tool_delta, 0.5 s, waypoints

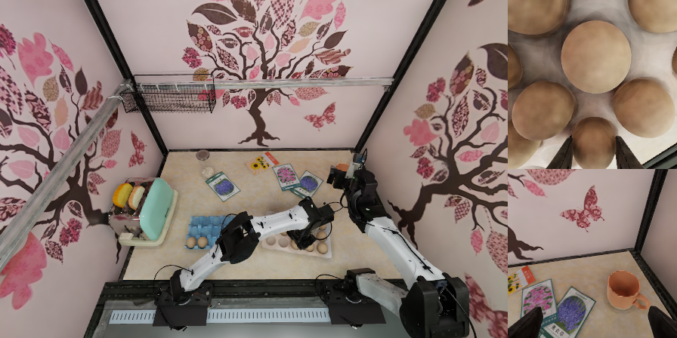R 348 619 510, 14 27 95, 99 4 -15, 94. L 169 838 307, -2 100 -1, 57 1 -82, 39. Camera 888, -1 77 64, 100 1 0

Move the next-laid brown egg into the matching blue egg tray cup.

R500500500500500500500 L501500492500502500495
